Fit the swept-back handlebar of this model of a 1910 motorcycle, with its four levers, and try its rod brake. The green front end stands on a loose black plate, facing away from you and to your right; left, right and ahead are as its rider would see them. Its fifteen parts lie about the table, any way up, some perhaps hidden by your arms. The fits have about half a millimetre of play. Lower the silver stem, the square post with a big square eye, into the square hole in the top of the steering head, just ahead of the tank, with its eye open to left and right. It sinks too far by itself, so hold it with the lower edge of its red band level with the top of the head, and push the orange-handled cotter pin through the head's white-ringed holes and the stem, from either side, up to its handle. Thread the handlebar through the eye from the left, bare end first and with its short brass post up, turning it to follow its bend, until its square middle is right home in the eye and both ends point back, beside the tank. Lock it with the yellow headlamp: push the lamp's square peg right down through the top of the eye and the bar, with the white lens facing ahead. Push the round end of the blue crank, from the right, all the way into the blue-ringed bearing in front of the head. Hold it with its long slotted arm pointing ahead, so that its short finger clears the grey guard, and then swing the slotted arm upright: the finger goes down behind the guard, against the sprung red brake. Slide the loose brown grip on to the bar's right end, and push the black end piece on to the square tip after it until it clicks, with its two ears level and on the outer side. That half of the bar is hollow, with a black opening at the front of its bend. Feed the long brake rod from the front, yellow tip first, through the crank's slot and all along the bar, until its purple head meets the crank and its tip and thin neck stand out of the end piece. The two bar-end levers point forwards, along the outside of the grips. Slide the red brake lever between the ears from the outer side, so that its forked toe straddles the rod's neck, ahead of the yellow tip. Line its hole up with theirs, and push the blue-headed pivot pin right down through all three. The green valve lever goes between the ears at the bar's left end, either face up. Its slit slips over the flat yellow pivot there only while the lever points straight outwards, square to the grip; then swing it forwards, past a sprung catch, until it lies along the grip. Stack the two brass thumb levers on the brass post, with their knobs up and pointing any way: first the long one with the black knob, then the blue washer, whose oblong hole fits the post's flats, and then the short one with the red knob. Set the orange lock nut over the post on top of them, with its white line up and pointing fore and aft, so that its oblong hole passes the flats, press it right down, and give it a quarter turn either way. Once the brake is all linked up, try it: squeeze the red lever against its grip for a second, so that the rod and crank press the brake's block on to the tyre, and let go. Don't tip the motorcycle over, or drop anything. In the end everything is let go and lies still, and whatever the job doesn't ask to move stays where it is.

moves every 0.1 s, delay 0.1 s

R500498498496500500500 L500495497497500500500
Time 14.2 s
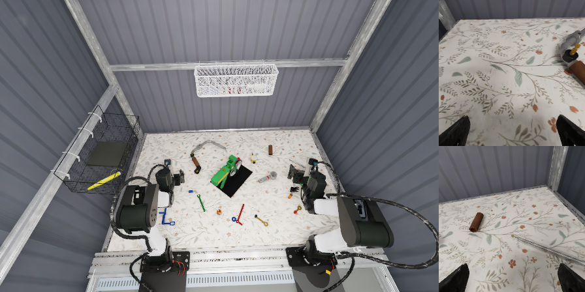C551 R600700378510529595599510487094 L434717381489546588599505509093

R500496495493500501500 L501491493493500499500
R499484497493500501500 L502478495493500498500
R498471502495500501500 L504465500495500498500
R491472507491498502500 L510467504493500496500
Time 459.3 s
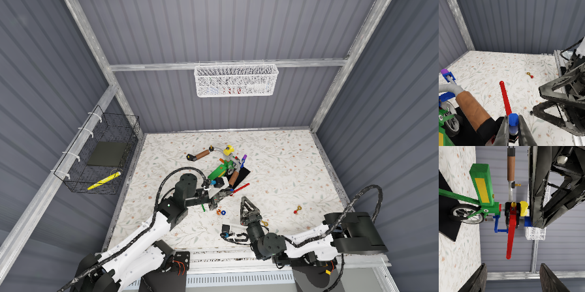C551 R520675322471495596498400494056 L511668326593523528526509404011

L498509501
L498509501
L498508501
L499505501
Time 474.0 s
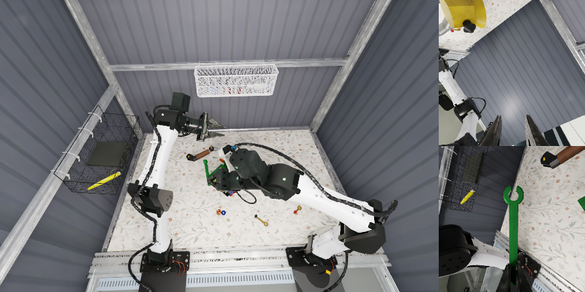C551 R489638326421554530561573530007 L504628372592537510513446583026

R512441503506500521494
R509446501506500519494
R509445507509500519494
R509446514512500519494
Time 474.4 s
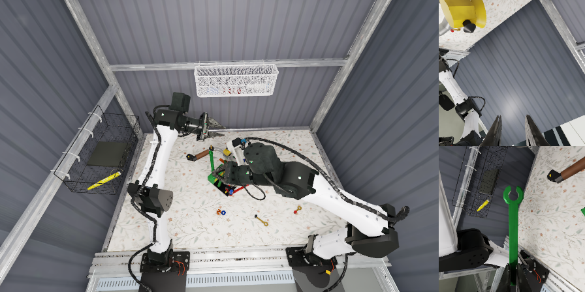C551 R494628328417544534554578531007 L504628372592537510513446583026

R511445520514501519494
R510448526518500517494
R508450530521498516494
R505456531522497514494
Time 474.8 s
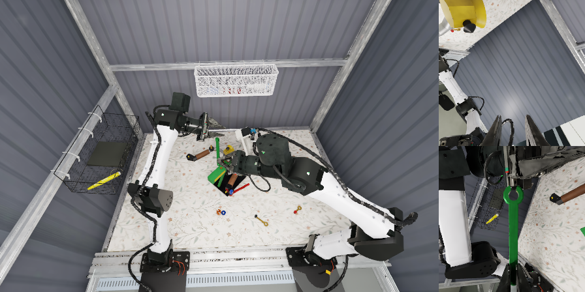C551 R499621338416533542549580536007 L504628372592537510513446583026

R505459532525495513494
R504460532528494512494
R502463526526493510494
R503463526528493509494
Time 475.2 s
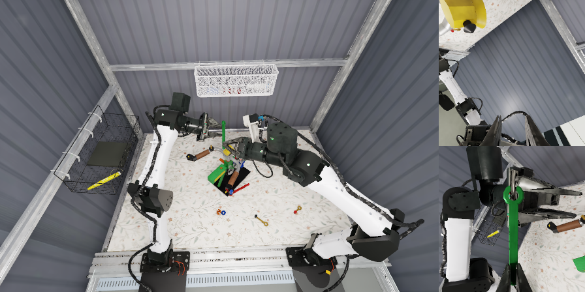C551 R503616351415520548545575548007 L504628372592537510513446583026

R506464527530493508494
R505468520526493507494
R508468520528494506494
R510467519531493505494
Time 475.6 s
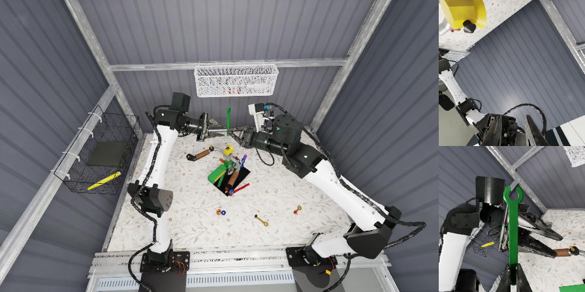C551 R507612360414510550543567561007 L504628372592537510513446583026

R515468521535493504494
R517470520536493503494
R512473511537490501494
R508475504537488500494
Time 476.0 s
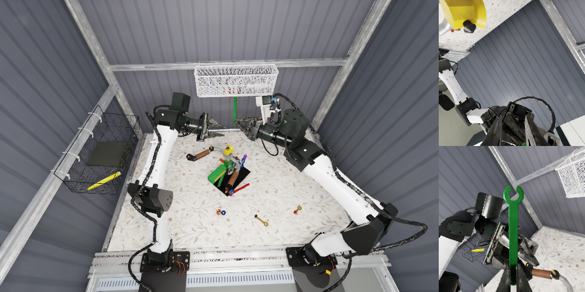C551 R514610370413498550542550576007 L504628372592537510513446583026

R504478496537486499494
R502483492537485498494
R500487488537485498494
R500490487536485497494
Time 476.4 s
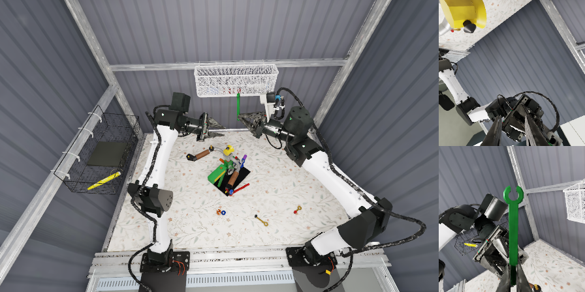C551 R516609372409489539535526590007 L504628372592537510513446583026

R500494487536486497494
R501497487537487497494
R500506490537489496494
R500512493537490496494
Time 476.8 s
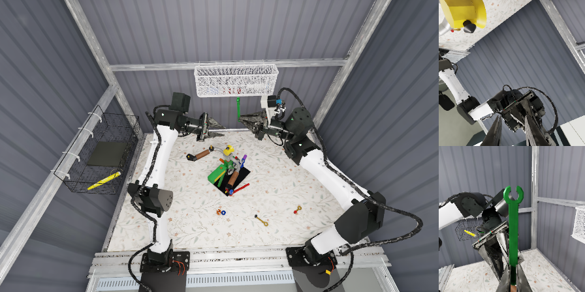C551 R517611370404484525525499597007 L504628372592537510513446583026

R498521498536492496494
R496528501535493496494
R495532501532495496494
R495529500528496497494
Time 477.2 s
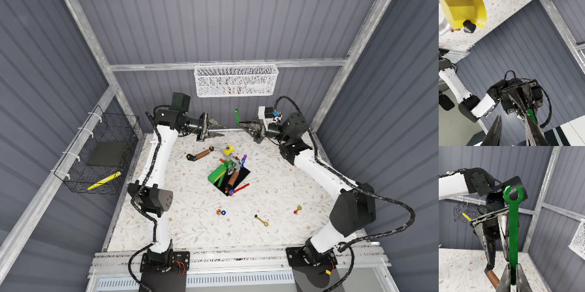C551 R515623372402484515519473594007 L504628372592537510513446583026

R497520498523496499494
R498514498520497500494
R499511497518497500494
R500511497515497500494
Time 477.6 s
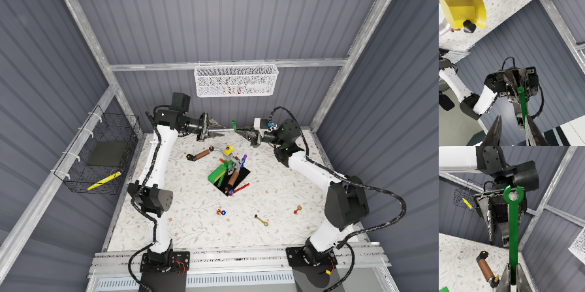C551 R514631373402484511517458589007 L504628372592537510513446583026

R500510498512498499494
R500506498509498500494
R500506499507498500494
R500507499506498500494
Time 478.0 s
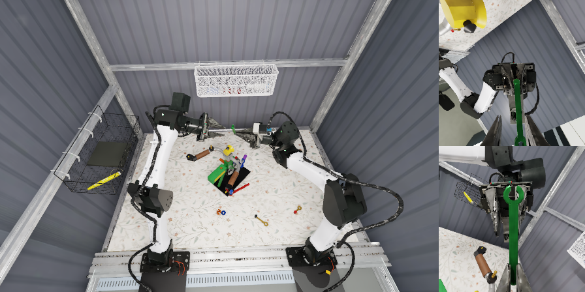C551 R514633373402484509516452586007 L504628372592537510513446583026

R500510500505498500494
R500510500505498499494
R500509500505498499494
R500506499505498500494
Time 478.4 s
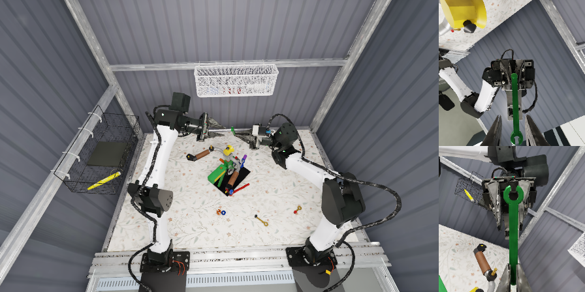C551 R514636373402485509516450585007 L504628372592537510513446583026

R500504499504498500494
R500503499503498500494
R500502498503498500494
R500501498503498500494
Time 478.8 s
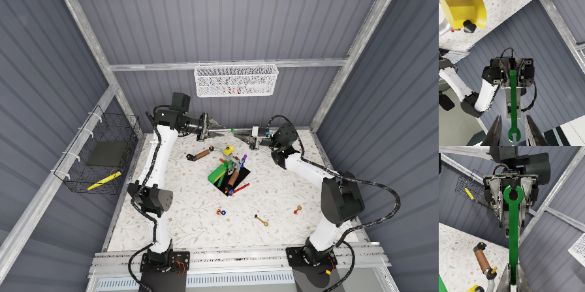C551 R514637373402485509515449585007 L504628372592537510513446583026

R500501498503498500494
hold
hold
hold
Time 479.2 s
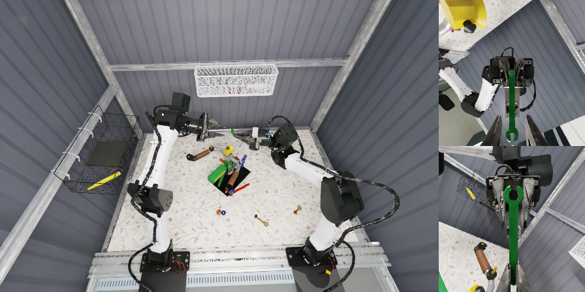C551 R514637373401485507514447584007 L504628372592537510513446583026

hold
hold
hold
hold
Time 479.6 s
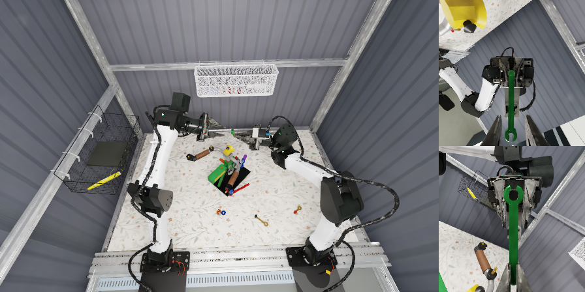C551 R514637373401484506514447584007 L504628372592537510513446583026

L505500501501498501500
L510501503502497501500
L514501502503497501500
L516495499505498500500
L511490499505498499500
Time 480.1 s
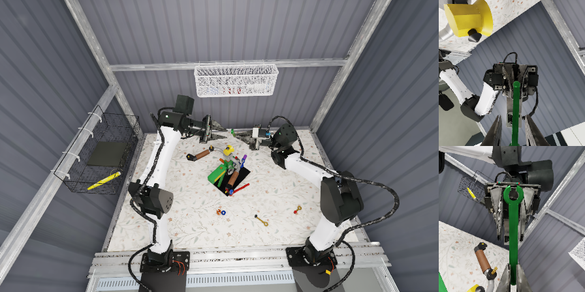C551 R514637373401484506514447584007 L508632372592539509514448584026

L509489501505497499500
L507491502504497499500
L508493502503498499500
L508493502503498499500
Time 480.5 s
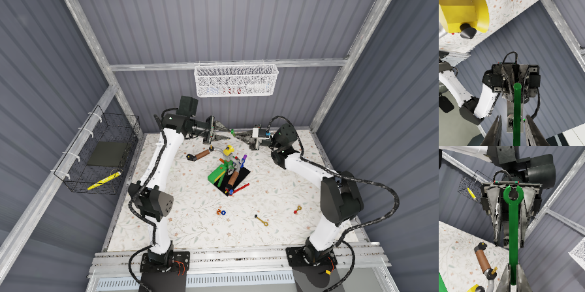C551 R514637373401484506514447584007 L511632372591539510514447584026

L508493502503499499500
L506494502503498499500
L505494501503499499500
L505494501503499499500
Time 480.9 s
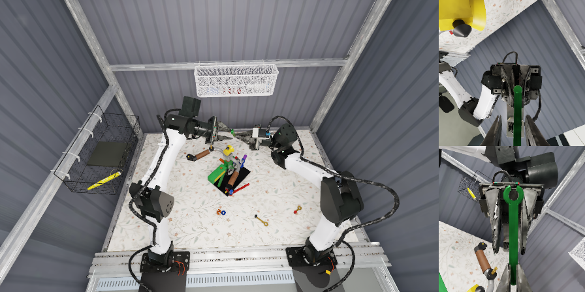C551 R514637373401484506514447584007 L512633372591539510514447584026

L504492501503499499500
L503492501503498499500
L502492501503498499500
L501492501503498499500
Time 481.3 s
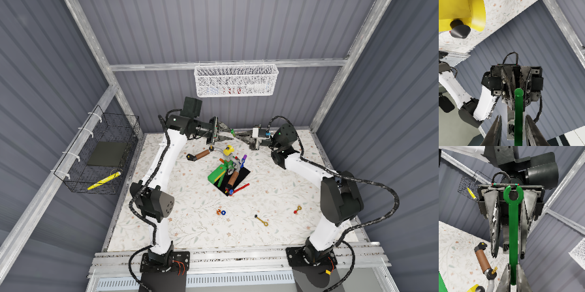C551 R514637373401484506514447584007 L513633372591539510514447584026

L501490500503499499500
L501489500503499499500
L500490499503499499500
L500490499503499499500
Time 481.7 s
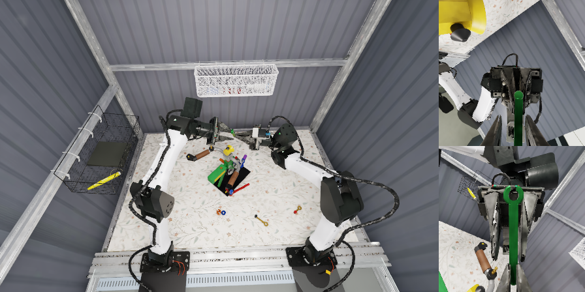C551 R514637373401484506514447584007 L513633372591539510513447584026

L500491499503499499500
L500494500
hold
L500501502
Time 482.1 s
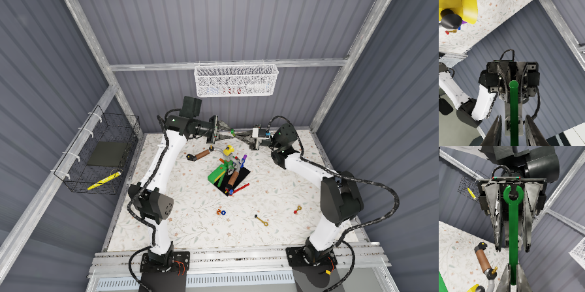C551 R514637373401484506514447584007 L513630372592538512512444582026

L500503502
L500503502
L500503502
L500503502
L500503502
L500503502
L500504502
L500504501
L500505502
L499507504
L500507503
L500507503
L501507503
L501507502
L501507502499501500474
L501507502499501500474
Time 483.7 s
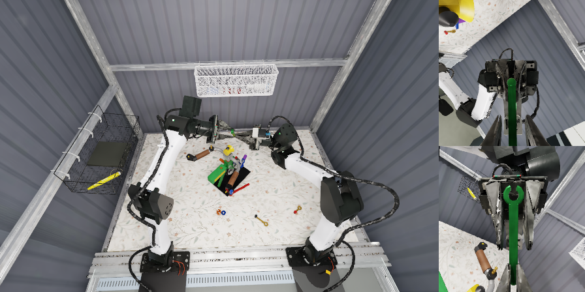C551 R514637373401484506514447584007 L513630372592538513512444582009

L501507502499500500491
L500506502499500500494
L500505501499500501494
R499497498 L500503500499500501494
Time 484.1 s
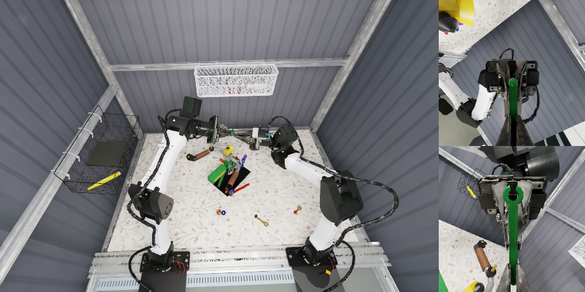C551 R514638374401485507514447584007 L514631372592537512512444582007

R499496497 L500502500
R500496498 L499502500
R500496498 L499502500
R501496498 L500502500
R501497498 L500502500
R501497499 L500502500
R500497499 L499502500
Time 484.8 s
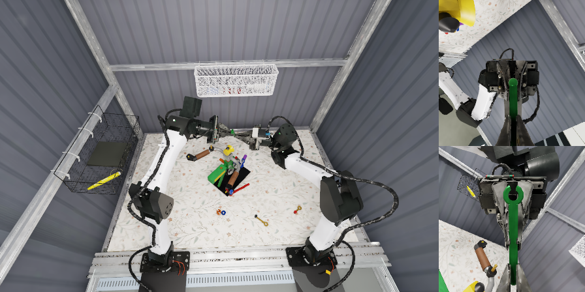C551 R514638374401485507514447584007 L514631372592538512512445582007

R500497499 L499502500
R501497499
R501497499
R501497499
R500497499
R500497499
R501497499500500501528
R501497499500500501528
R500498499501501500520
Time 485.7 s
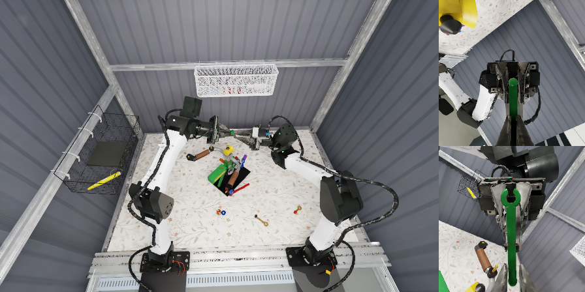C551 R514637373402484507514448585033 L513633373591540512513445583007

L501495499
R499504501 L501491497
R499507502 L501491498
R499508502 L501491498
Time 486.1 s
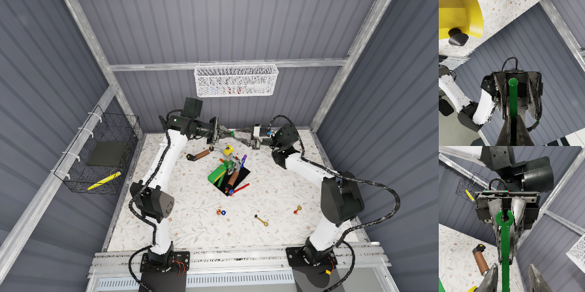C551 R515636373402483507515447584033 L513634373591540512514446583007

R499506501 L501491498
R514503504499502501500 L501492498
R529501506498505504500 L500492497
R527500505498504504500 L500493497
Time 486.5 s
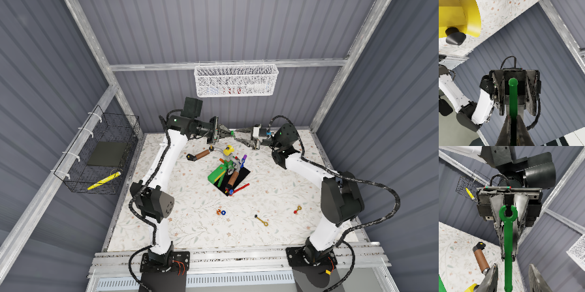C551 R517637374402484509517448584034 L514633373591540512513446583007

R514488498498507508500 L500494496
R497475489498509513500 L500495496
R484469479496509516500 L494492494
R477466474495508518500 L487491493501501501494
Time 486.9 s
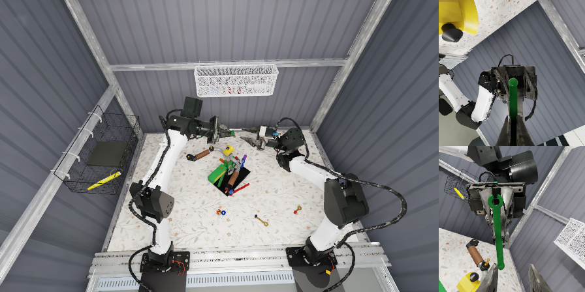C551 R519634373405477519528452583034 L514632373592539512512445583007

R477467476494508519500 L483491492500501502494
R481469477493509520500 L478490499504499505494
R485471478491509520500 L477494506507497507494
R489473479491508519500 L480502511506496508494
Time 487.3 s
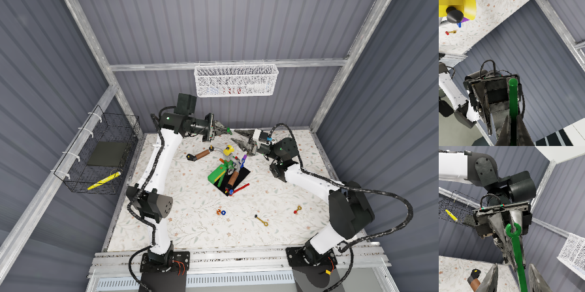C551 R509626363410464525539462584034 L508623370591537515512439578008

R493471476491508521500 L480518521506493512494
R496471473489508522500 L479530529507491516494
R499478478491507519500 L482531528506492515494
R504477476489506520500 L479529530510491517494
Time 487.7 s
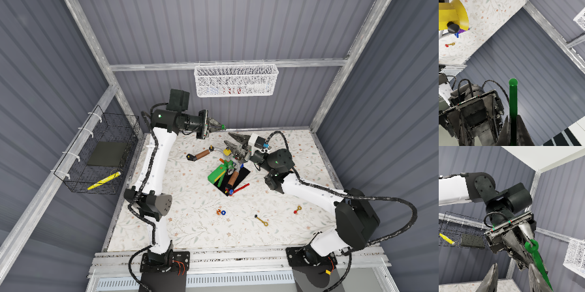C551 R504619353419453534548477585034 L503624374587543524512434574008

R508477474487507523500 L475528532512490519494
R511480469484506525500 L470527535515488521494
R513480465484505526500 L467527536516487523494
R518485472482505525500 L465525536516488524494
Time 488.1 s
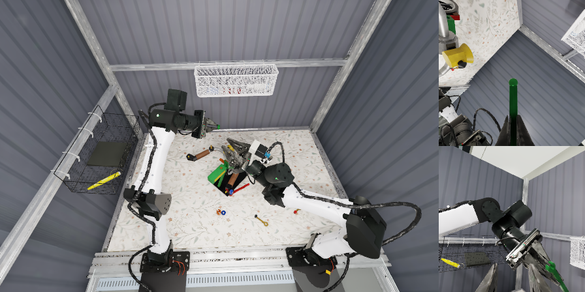C551 R504614342430445544554498584034 L497629380578552536517428567008

R520489477480506525500 L462519534518488525494
R512499485478505522500 L460514532519489525494
R503506490477504519500 L458512531519488526494
R489515504479504513500 L459510527516489526494
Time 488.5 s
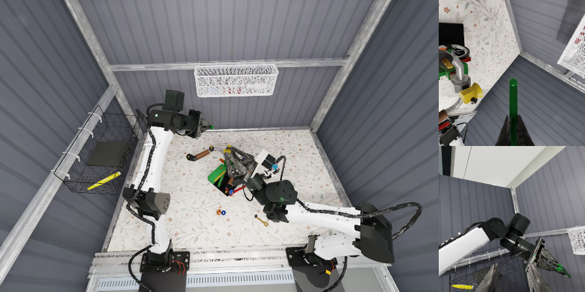C551 R506612334443443559556525579034 L488635387563560550526424560008

R478520514481504509500 L461507524515491525494
R470521519483503506500 L464505522514492523494
R467520519486503504500 L465506520512493522494
R468519518487502504500 L466508518510493522494
